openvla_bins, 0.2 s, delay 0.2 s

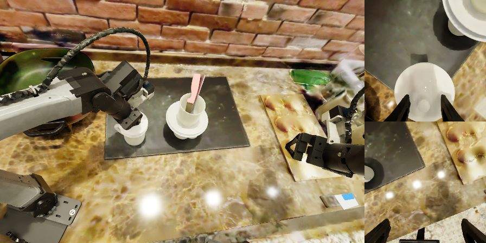R 325 80 497, -6 6 100, 95 31 4, 93. L -160 -12 619, 12 23 97, 71 66 -24, 43. Camera 710, 18 -50 -85

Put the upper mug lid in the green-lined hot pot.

128 128 128 128 128 128 255 129 128 128 128 129 128 0
